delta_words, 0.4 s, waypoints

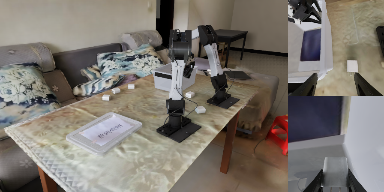R 343 458 1531, 35 92 -14, 62 -12 78, 42. L 252 404 1299, 37 68 63, 73 21 -65, 70. Camera 553, 0 39 92, 100 0 0

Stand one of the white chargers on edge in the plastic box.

R left 3 near 6 ccw 1 close 11 L right 3 up 12 away 1 tipaway 1 cw 1 tipright 1 close 1
